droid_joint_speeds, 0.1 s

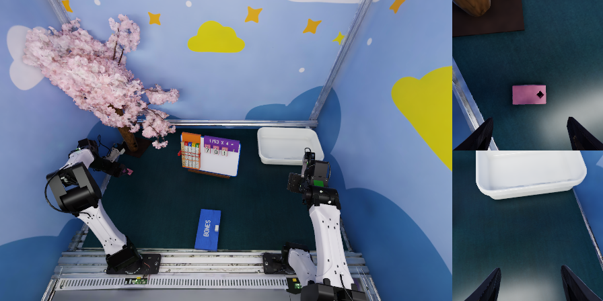R joints -10 54 54 -49 1 1, 264 -356 212, 65 -13 -75, -20 -98 0, 63. L joints 31 120 91 -47 21 53, 417 487 59, 38 -19 -91, -42 -91 1, 79. Camera -135 -51 894, 63 -1 -78, 0 -100 1

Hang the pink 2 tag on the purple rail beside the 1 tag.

[0.00, 0.00, 0.00, 0.00, 0.00, 0.00, 0.34, -0.08, 0.20, -0.08, 0.31, -0.02, -0.08, 0.17]
